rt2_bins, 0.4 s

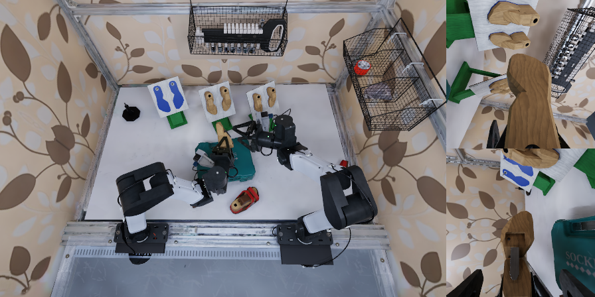R 334 -60 197, 36 90 -25, -2 -26 -97, 77. L 304 -14 191, 99 -14 0, 3 26 97, 34. Camera -122 -27 947, 47 3 -88, 1 -100 -2

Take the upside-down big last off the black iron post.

0 137 150 123 128 128 128 45 128 128 128 128 128 128 255
